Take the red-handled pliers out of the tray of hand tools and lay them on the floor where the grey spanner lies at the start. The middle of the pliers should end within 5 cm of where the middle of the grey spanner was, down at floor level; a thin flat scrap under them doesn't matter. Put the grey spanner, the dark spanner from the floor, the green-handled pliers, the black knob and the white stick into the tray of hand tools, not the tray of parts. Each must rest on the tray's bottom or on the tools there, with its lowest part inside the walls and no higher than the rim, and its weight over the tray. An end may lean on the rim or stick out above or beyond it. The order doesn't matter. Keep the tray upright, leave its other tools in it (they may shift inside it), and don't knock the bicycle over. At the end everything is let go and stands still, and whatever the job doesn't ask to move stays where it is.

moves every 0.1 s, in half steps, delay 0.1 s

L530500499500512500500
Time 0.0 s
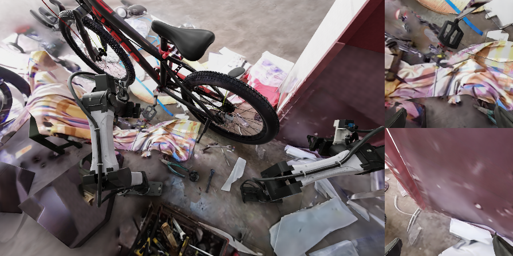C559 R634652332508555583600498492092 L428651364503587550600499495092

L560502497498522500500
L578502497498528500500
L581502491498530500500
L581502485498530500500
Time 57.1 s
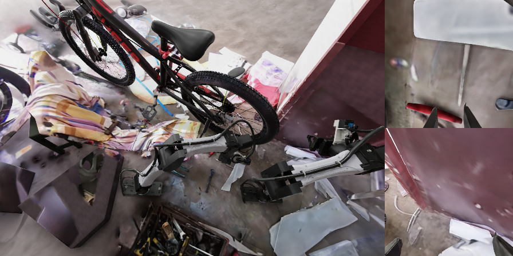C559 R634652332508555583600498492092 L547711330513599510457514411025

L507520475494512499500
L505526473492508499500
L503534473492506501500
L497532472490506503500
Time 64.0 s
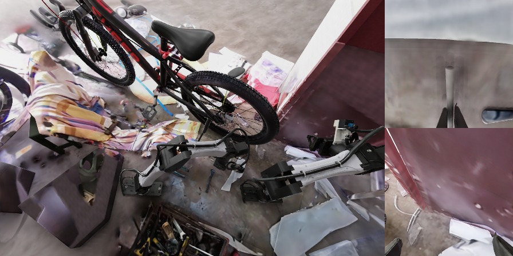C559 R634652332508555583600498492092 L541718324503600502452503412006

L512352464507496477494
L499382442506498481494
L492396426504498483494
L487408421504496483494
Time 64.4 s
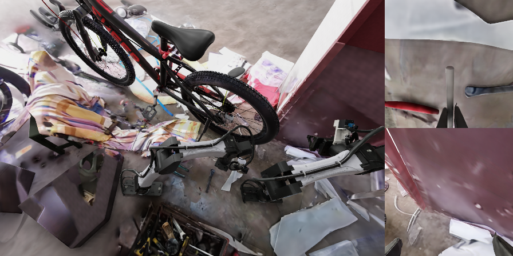C559 R634652332508555583600498492092 L541705315509600503452507413006

L479430444503494490494
L475442442501494492494
L471446439503494492494
L467440425503494492494
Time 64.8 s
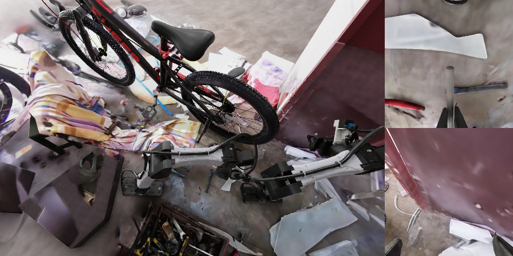C559 R634652332508555583600498492092 L538702305509600503453507412006

L475438440503494490495
L475440442501492490495
L471444441501492492494
L466444427501494492494
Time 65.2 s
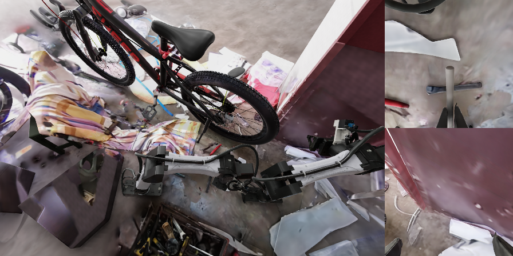C559 R634652332508555583600498492092 L535699293508600503453507412006

L473444443501494490494
L474444445501494490494
L471444441501492490494
L466444429501492490494
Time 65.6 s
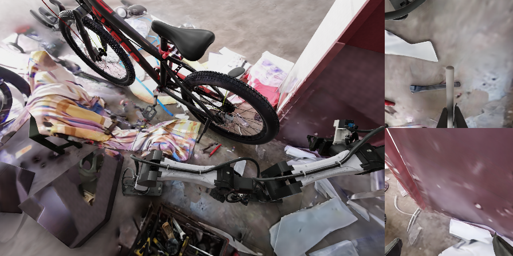C559 R634652332508555583600498492092 L531696282508600503453507412006

L472446445501494490494
L472446447501492490495
L471446443501492490494
L472440429499492488495
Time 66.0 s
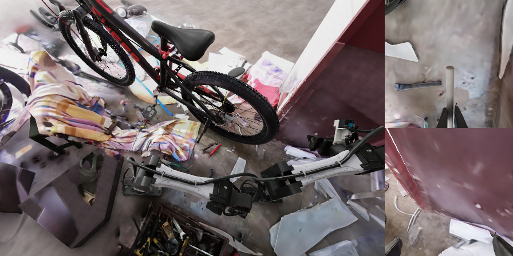C559 R634652332508555583600498492092 L526695271506600504454507412006

L481440444498494486494
L486436445496492484495
L485436437496492482495
L481436424496492484494
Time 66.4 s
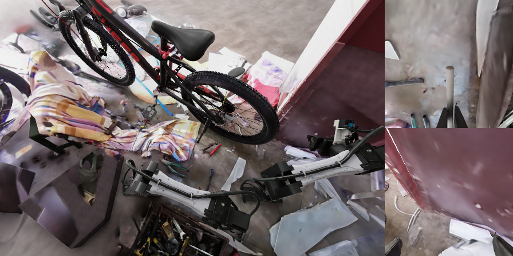C559 R634652332508555583600498492091 L521693260505600505454507411006

L487440441496494484495
L489448443494492485494
L485460437497492488495
L479460424495492489494
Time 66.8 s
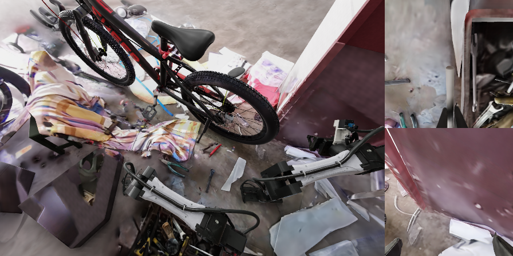C559 R634652332508555583600498492091 L518689249508600503455507411006

L487466439495494489495
L487468441495492491494
L485468435495492491494
L481470420495494491495
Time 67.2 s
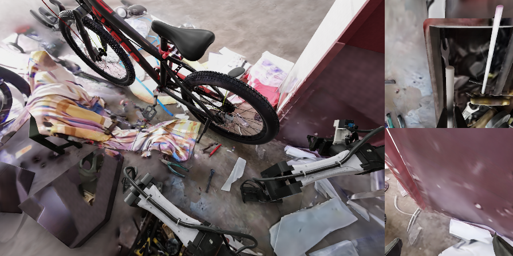C559 R634652332508555583600498492091 L514689238509600502455506411006

L485470439495494491494
L487472441495492491494
L485472437495492491495
L479474422493494489494
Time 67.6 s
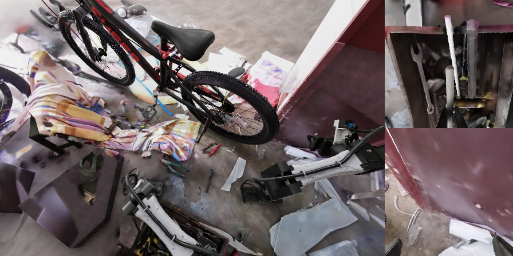C559 R634652332508555583600498492091 L510689226510600501456505410006

L483476440495494491495
L489496453497492492495
L493514457497492492495
L491532453499494494494
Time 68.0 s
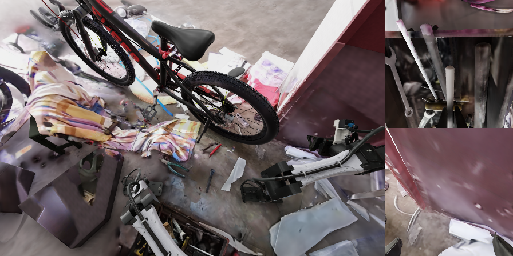C559 R634652332508555583600498492091 L507692217510599501457505410006

L490522467500496496495
L493534489
L502536500502496498495
L500536504
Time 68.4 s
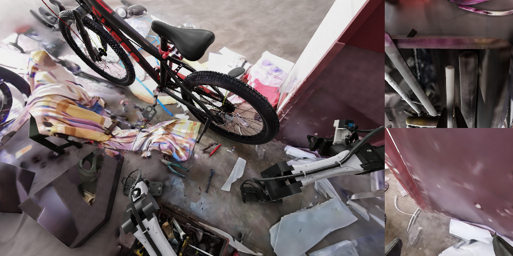C559 R634652332508555583600498492091 L505701212510600501458505409006

L500526502
L500522502502498498495
L500516502
L502506500
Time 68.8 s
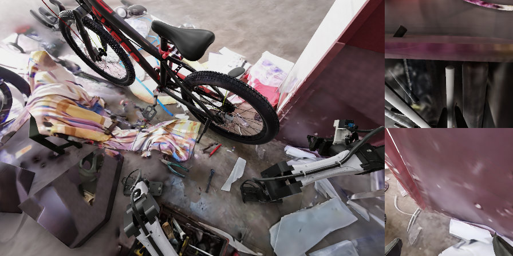C559 R634652332508555583600498492091 L505707212509600502459506409006

L502504500
L502502500
L502504500
L500504500
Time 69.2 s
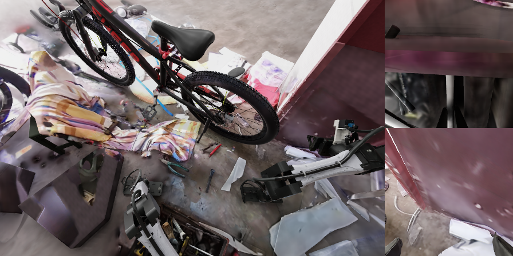C559 R634652332508555583600498492091 L505710212509600502459506409006

L502500500
L500502500
L500500502502500498516
L500500502502500498516
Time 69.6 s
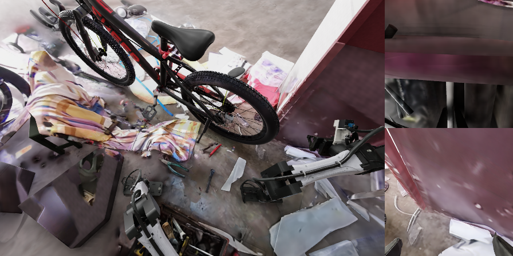C559 R634652332508555583600498492091 L505711213510600503459506409008

L500500500502500498513
L497500492
L497500492
L497500490
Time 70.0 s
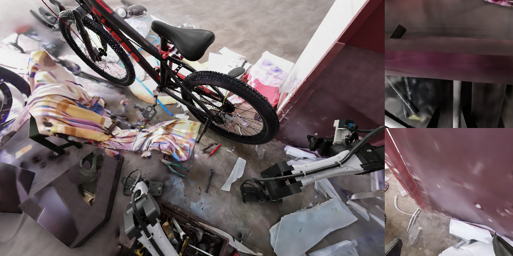C559 R634652332508555583600498492091 L505711214511599505459509409020

L497500490
L497500490
L497500490
L497500490
L497500490
L497500490
L497500490
L497500490
L497500490
L497500490
L497500490
L497500490
L497500490
L497454492496492500500
L497410492496484500500
L507386507492472497500
L522380518487464489500
L522412548489458489505
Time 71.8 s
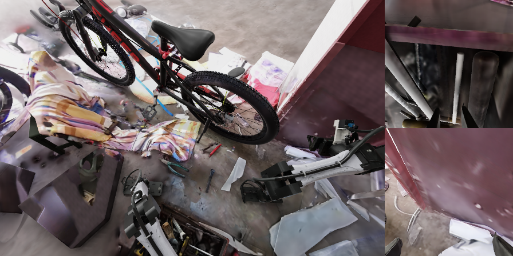C559 R634652332508555583600498492091 L504702215507599508468510406021

L530426569486452487505
L523438560486462487500
L518444566488462487500
L516454571491462489500
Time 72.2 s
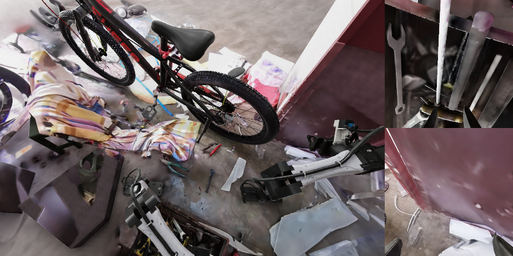C559 R634652332508555583600498492091 L508698225507599508488509401025

L516458567493466491500
L520458570493464489506
L521458574492462487506
L516458567492466487500
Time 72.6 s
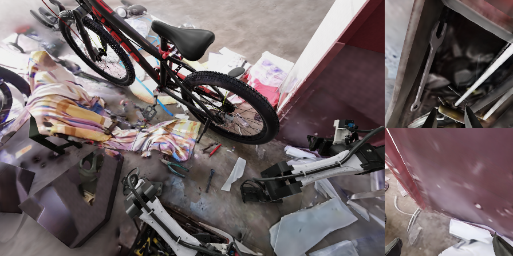C559 R634652332508555583600498492091 L510698237505599510506509401030

L518456572492464485500
L519458576494462485500
L518460568494466487500
L520462572494464487507
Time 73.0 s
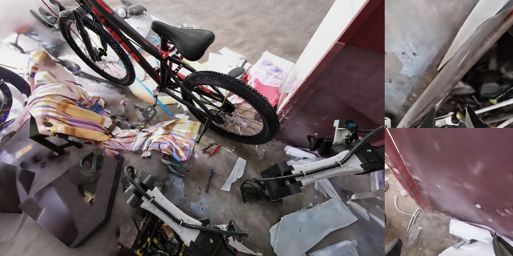C559 R634652332508555583600498492091 L513697248504599510525508404030

L519466578496462486507
L516466571496468486500
L516466573498466484500
L519470576498464484500
